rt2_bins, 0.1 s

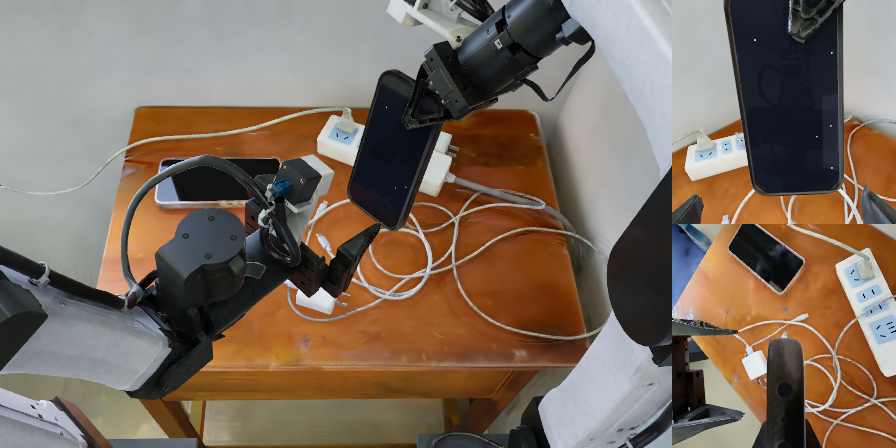R 321 -107 223, 11 52 -85, 63 -69 -35, 15. L 262 -26 143, 70 -70 -14, -71 -70 -2, 91. Camera -114 -1 699, 54 -3 -84, -2 -100 3

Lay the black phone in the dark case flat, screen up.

0 128 128 128 128 128 128 255 128 128 128 128 128 128 0
